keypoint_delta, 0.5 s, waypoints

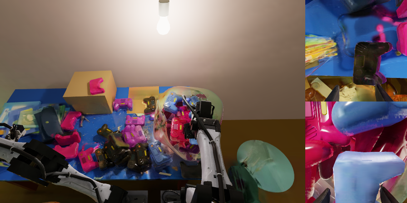R 182 682 378, 9 90 43, 100 -9 -2, 65. L -602 682 272, -11 97 21, 99 12 -4, 47. Camera 817, -2 77 64, 100 3 0

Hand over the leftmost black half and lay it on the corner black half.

R493436497505499500496500499 L503556534494503470503505468
